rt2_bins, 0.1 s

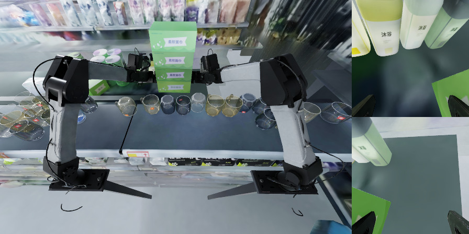R 581 -120 70, 75 27 -60, 19 -96 -20, 91. L 587 170 73, 73 -32 -60, -26 -95 19, 90. Camera -76 -3 545, 59 3 -81, 1 -100 -3

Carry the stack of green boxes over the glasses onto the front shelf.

0 120 130 142 129 127 130 0 120 125 141 127 127 127 0
